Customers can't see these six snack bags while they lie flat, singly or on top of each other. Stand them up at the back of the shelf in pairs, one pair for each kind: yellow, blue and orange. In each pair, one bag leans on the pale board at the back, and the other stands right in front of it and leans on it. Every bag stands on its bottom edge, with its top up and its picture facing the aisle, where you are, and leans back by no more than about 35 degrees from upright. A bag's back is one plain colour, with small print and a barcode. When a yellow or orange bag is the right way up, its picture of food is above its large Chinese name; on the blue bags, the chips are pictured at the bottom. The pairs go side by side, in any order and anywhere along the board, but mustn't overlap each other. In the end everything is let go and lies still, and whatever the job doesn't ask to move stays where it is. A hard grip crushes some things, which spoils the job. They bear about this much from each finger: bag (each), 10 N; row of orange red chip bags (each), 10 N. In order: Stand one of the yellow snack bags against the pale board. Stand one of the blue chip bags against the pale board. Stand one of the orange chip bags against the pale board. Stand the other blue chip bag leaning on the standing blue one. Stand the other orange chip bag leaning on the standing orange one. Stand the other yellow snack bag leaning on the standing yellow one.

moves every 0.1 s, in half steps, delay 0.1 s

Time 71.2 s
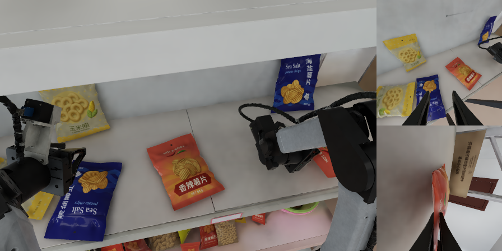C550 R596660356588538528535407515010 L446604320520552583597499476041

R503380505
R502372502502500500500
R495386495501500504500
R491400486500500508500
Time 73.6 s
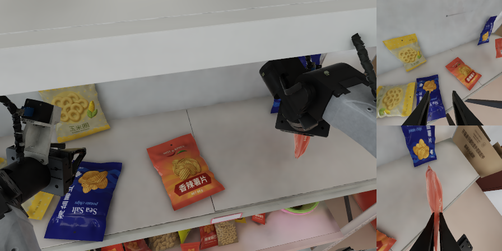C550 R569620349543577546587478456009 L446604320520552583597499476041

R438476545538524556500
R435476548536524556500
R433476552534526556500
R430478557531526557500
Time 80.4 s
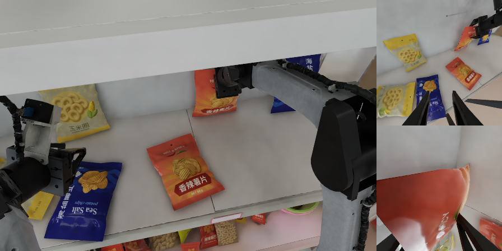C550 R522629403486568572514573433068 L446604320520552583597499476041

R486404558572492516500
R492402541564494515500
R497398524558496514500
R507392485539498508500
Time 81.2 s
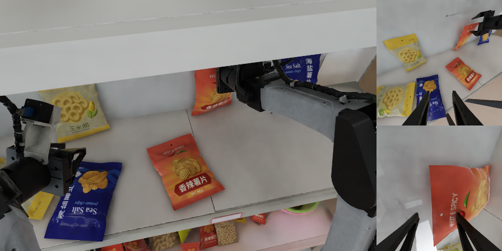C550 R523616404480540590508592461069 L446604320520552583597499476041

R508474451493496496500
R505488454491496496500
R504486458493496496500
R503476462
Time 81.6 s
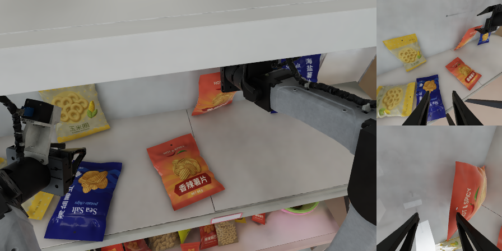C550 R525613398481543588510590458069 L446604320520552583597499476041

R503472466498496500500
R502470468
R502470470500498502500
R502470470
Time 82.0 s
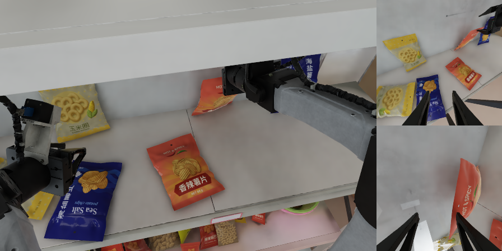C550 R525613395481546587511589456069 L446604320520552583597499476041

R501472476
R502472482
R501474486
R500474488
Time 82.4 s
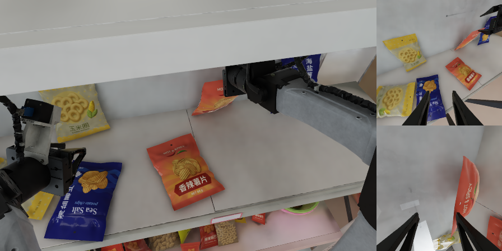C550 R525612394481547586511588455069 L446604320520552583597499476041

R500474488
R500474488
R500476490
R497482493
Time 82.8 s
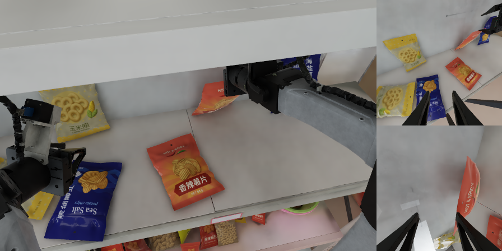C550 R526609393481545587510589456069 L446604320520552583597499476041

R497494495
R496504499
R496506499
R496506499
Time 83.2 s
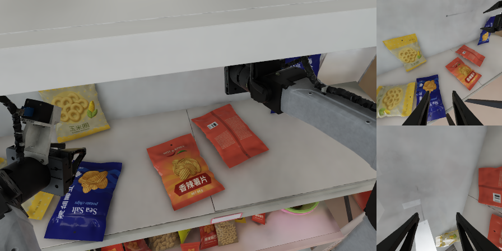C550 R526608392480544588510590457069 L446604320520552583597499476041

R498504500
R498504500
hold
hold
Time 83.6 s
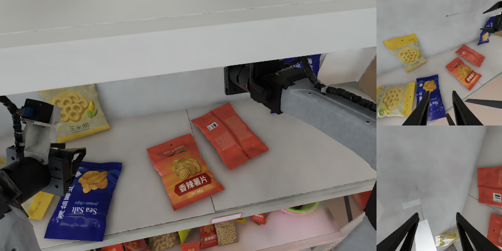C550 R525608392480545587510589457069 L446604320520552583597499476041

R503512495496496497500
R509522487495494495500
R520542471489488492500
R529552459490482488500
R530540461492482490500
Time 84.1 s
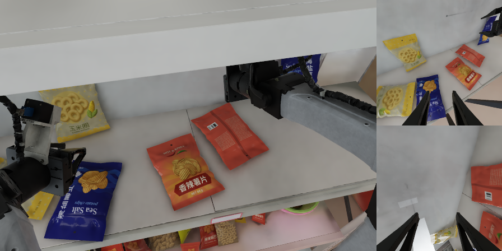C550 R525615388477550584514587452069 L446604320520552583597499476041

R532538463494482491495
R529540465493480493495
R530548461493478493500
R530550461493478493500
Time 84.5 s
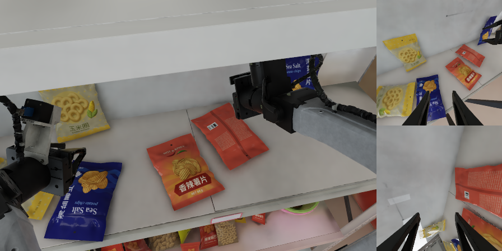C550 R531625381473557577523582447064 L446604320520552583597499476041

R528548461495478495500
R526544462497478495500
R527542465498478498493
R527540467500478500493
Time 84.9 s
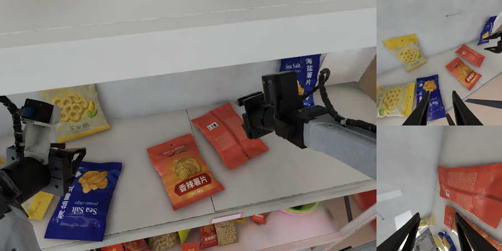C550 R536637372468565569531576443063 L446604320520552583597499476041

R524536470500480500500
R514520482504484501500
R509510487506486501500
R508508491508488502500
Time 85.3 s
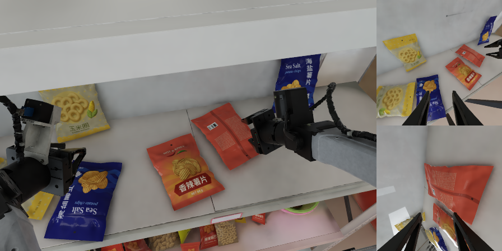C550 R540646365463569562536572441058 L446604320520552583597499476041

R514508493505490503500
R513508494505492503500
R511502498508492502500
R508500500508494502500
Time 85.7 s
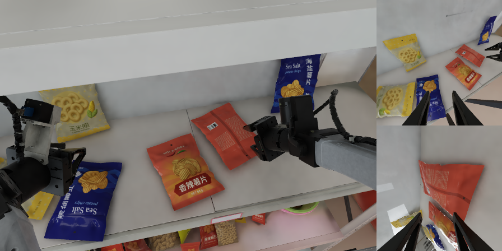C550 R542649362460570560537572441058 L446604320520552583597499476041

R508498502508494502500
R507496504508496502500
R510498502506496501500
R508496502506496501500
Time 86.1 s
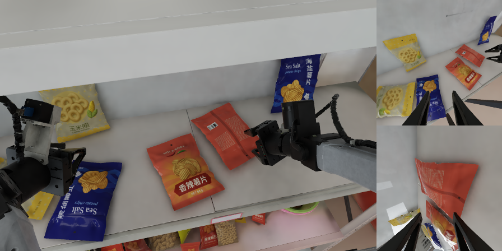C550 R543652360458570558538572442058 L446604320520552583597499476041

R507492505508498502500
R505490507508498502500
R504488511508498502500
R504486511508500502500
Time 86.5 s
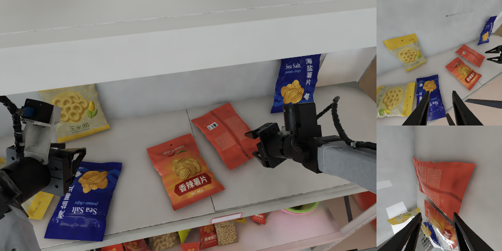C550 R543653359457570557539571442058 L446604320520552583597499476041

R506488511508500500500
R506488513508500500500
R504490511506500499500
R503492507
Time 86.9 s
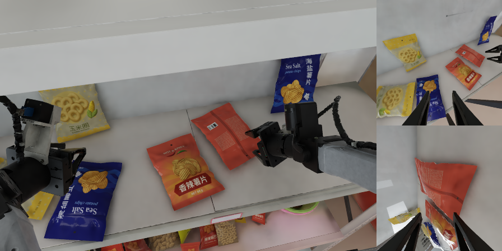C550 R544652360457569559539573444058 L446604320520552583597499476041

R501494504
R500496502
R500496502
hold
R500502500504500503500
R502506498507500505500
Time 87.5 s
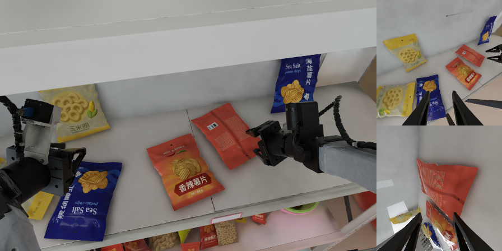C550 R544651361457568560539573444058 L446604320520552583597499476040

R505518493514500513500
R507526487519500518500
R505526487524500521500
R501516494530500522500
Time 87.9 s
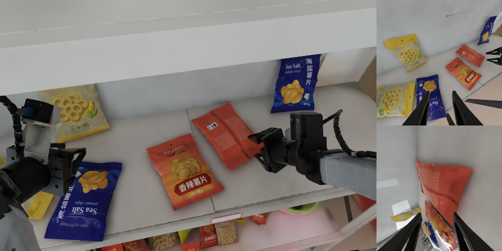C550 R546656358455563563535578448058 L446604320520552583597499476040

R500508502532498523500
R501508504532498523500
R499510504529498520500
R497506504529498518500
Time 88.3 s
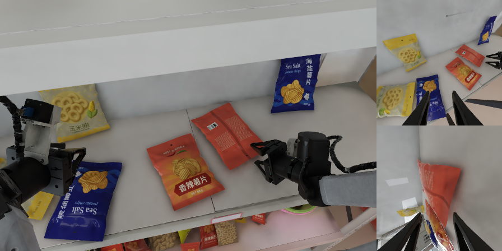C550 R547661356449549571527587459058 L446604320520552583597499476040

R497504505526498515500
R499504506522498513500
R496508507516498509500
R495514505511498506500
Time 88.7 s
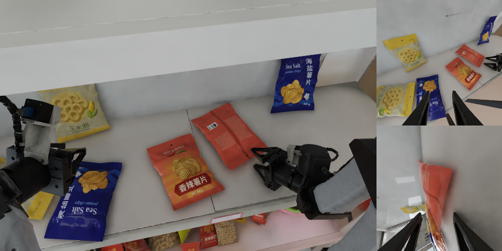C550 R548664356446541574524591466058 L446604320520552583597499476040

R492520509507500505500
R492528509
R484528519495500503500
R478528530489502502500
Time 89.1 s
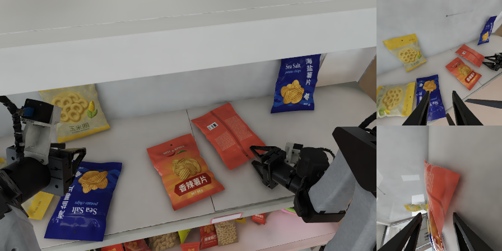C550 R547664358444533576522594475057 L446604320520552583597499476040

R472530537487502502500
R473532535485504503500
R483534523485506503500
R492524511485506501500
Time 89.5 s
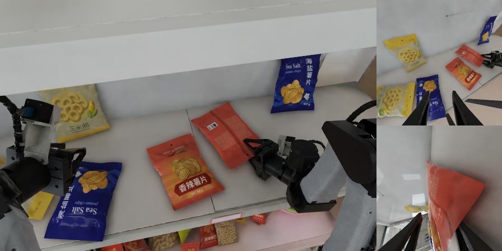C550 R543664365443532576522595477057 L446604320520552583597499476040

R498514500485504501500
R498506498485504501483
R496496497485504501483
R496492499489504502460
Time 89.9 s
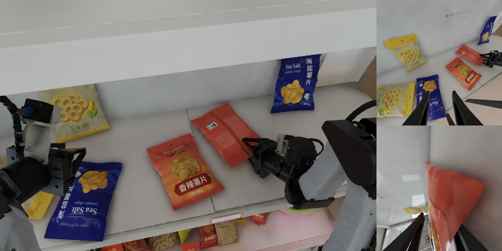C550 R542663366444534576522594474041 L446604320520552583597499476040

R496492501491502502467
R496498501491502502483
R496500501492502500500
R495500503494502501500
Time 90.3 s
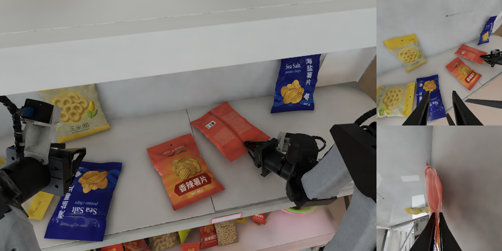C550 R542661366445535576522594472009 L446604320520552583597499476040

R495498503494502501500
R493502503
R493502503
R493502503
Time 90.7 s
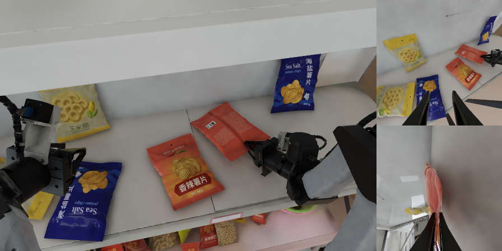C550 R542661366445536575522593471009 L446604320520552583597499476040

R495502503
R495500503
hold
hold
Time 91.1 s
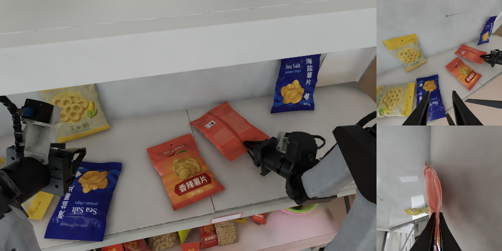C550 R542661366445537575522593470009 L446604320520552583597499476040

hold
hold
hold
R500486502
R500474502
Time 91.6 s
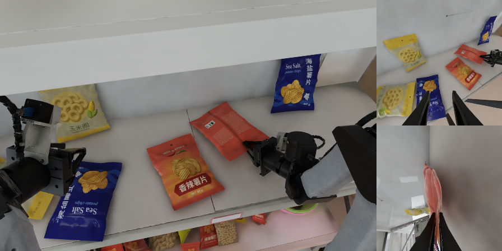C550 R542661366445537575521593469009 L446604320520552583597499476040

R500442502
R500420502
R498402500
R498402500492500500500
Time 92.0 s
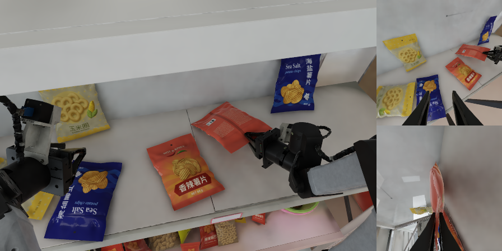C550 R542649367445534577521594474009 L446604320520552583597499476040

R494422501480502498500
R491438502470504498500
R486458507462508497500
R486472509456510495500
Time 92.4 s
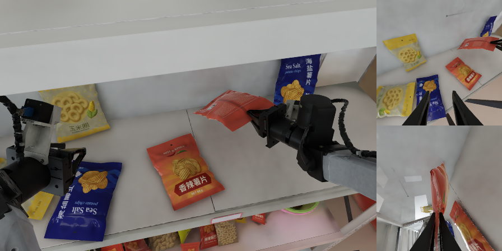C550 R540629370445534576520594473009 L446604320520552583597499476040

R483490515449516492500
R482500521443518489500
R483514525438522484500
R487528526434524481500
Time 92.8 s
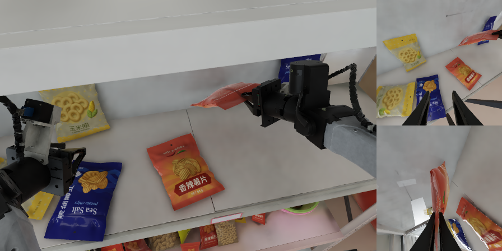C550 R534618375450550571521586454009 L446604320520552583597499476040

R493534517435528479500
R498534510435528477500
R504536499438528473500
R507538493439528470500
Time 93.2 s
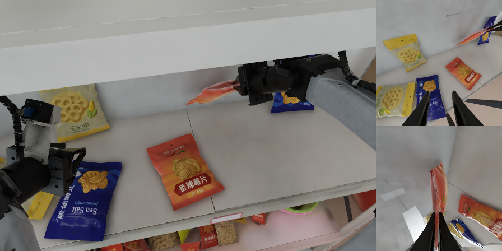C550 R530615381461568562521572434009 L446604320520552583597499476040

R512546490448524473500
R516552489458518477500
R520556490467514481500
R516548499473512484500
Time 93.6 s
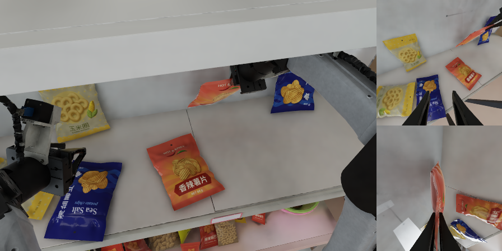C550 R528616382473582551521557420009 L446604320520552583597499476040

R509540506478510487500
R505534505484508491500
R508532500485504491500
R509530498489504492500
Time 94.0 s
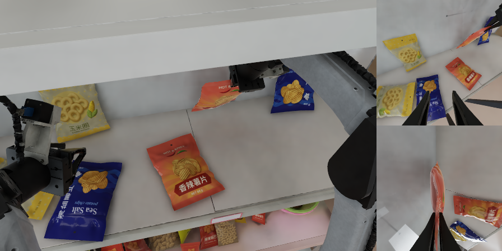C550 R529618383477586546520550416009 L446604320520552583597499476040

R508528500491502494500
R506528501491502494500
R506528501491502494500
R505526503493502495500
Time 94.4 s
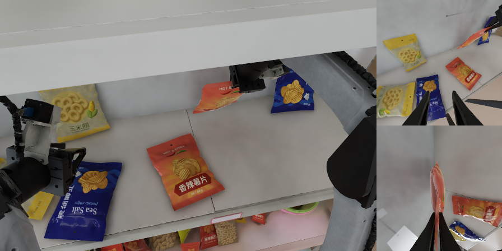C550 R529619382479587544520548415009 L446604320520552583597499476040

R504516501495502497500
R504506501
hold
hold
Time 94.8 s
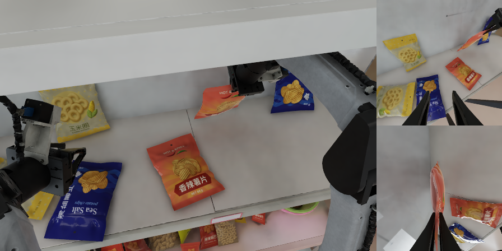C550 R530622382481589542521545413009 L446604320520552583597499476040

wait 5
R498504502500504500500
R495506503500506500500
R491516506500514498500
R486524509502520498500
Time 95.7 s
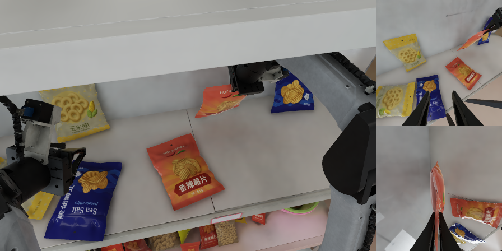C550 R530622382482589542518545413009 L446604320520552583597499476040

R486530509502518498500
R490534510502514500500
R498530508502510500511
R501522506502506500511
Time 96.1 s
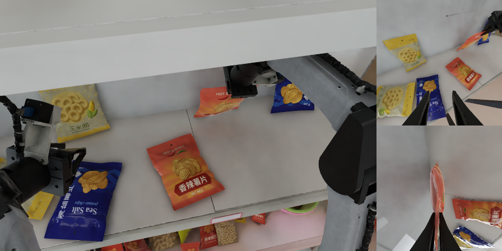C550 R528625383485589544512545412012 L446604320520552583597499476040

R499516504502504498507
R500512502
R500512498
R501514496
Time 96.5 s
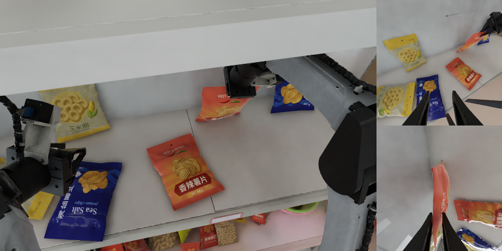C550 R528626384486588545510547412019 L446604320520552583597499476040

R498514502498500500518
R496510509498500500518
R494510519500500500526
R492514529500500500517
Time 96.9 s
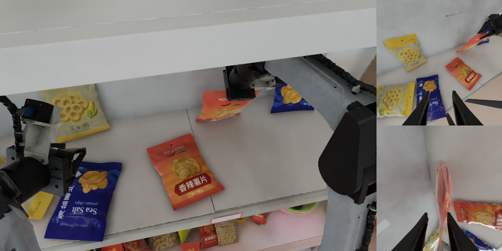C550 R528627384487589544510546412041 L446604320520552583597499476040

R492504531506498501510
R494492529512498502500
R495476538526496505506
R492468549536494505506
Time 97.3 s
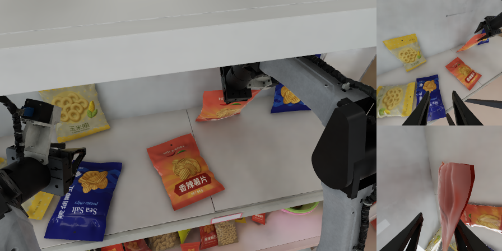C550 R527630388486587547510548413057 L446604320520552583597499476040

R493460556546492505508
R489438565555490509506
R486436569559490510507
R484434570562490508500
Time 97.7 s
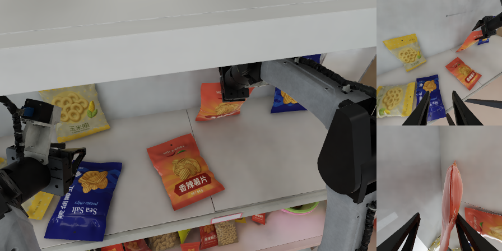C550 R526629394484579559511561421066 L446604320520552583597499476040

R484434568564492507500
R485428566566492507500
R487422565568496507500
R488420563569496510500
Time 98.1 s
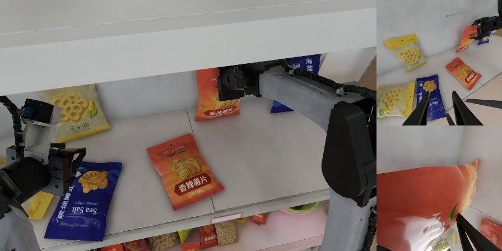C550 R523629402480564575511577437069 L446604320520552583597499476040

R488420561569498510500
R490420561572500508500
R493418537560500508500
R499426514546500505500
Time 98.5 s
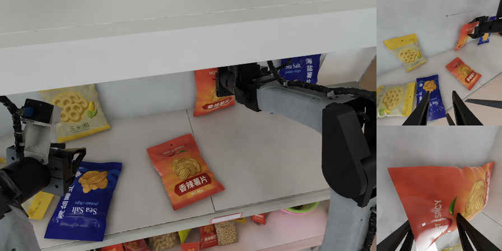C550 R522624409478541589508591460069 L446604320520552583597499476040

R509438475524500501500
R512436447511498498500
R513422433507498497500
R507422453508498500500
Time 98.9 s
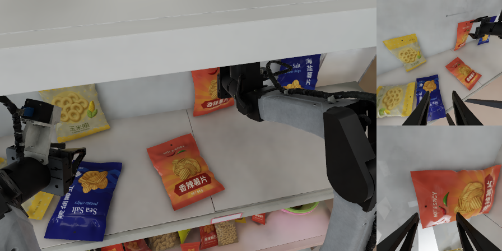C550 R524622406479534592507594467069 L446604320520552583597499476040

R509446457502498498500
R510480461495498495500
R509494457489498494500
R506484458493496496500
